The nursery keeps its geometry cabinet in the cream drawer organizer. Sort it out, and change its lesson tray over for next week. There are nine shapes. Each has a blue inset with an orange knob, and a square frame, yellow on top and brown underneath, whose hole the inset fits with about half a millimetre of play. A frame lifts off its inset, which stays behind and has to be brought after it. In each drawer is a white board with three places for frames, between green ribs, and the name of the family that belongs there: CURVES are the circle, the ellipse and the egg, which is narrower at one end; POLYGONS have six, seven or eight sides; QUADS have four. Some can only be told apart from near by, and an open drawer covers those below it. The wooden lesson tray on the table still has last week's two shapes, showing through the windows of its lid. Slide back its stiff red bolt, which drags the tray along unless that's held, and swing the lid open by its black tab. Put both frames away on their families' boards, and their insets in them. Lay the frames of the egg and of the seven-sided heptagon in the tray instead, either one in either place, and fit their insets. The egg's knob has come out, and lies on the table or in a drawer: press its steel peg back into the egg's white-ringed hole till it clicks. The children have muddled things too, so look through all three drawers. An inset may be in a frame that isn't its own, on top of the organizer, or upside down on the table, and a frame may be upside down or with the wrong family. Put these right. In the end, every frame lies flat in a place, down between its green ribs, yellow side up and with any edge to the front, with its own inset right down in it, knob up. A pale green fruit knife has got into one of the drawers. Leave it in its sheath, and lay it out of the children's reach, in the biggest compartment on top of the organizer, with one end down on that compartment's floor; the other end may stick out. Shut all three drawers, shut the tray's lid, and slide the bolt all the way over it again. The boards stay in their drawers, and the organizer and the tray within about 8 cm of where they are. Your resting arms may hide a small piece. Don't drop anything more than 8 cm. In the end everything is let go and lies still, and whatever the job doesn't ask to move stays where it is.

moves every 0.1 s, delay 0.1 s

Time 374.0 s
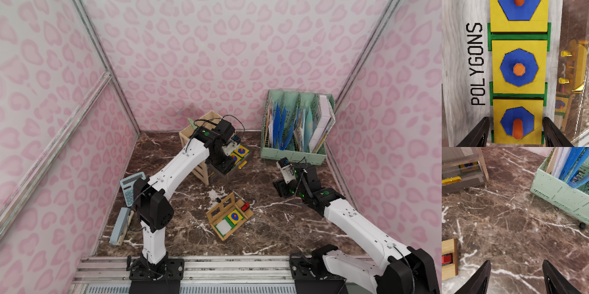C550 R562685357477571567592493539063 L501671366521595522572500431061

L504500503
L504500502
L504500502
L504500502
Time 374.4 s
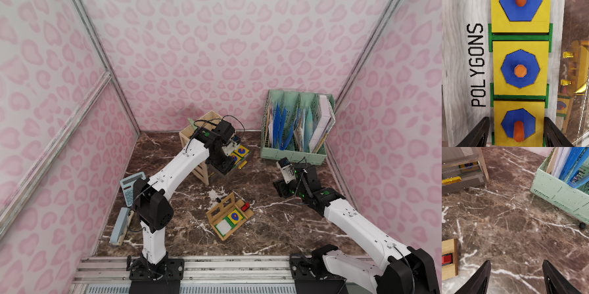C550 R562685357477571567592493539063 L502671367521595522572500431061

L503500501
L502499500
L502499500
hold
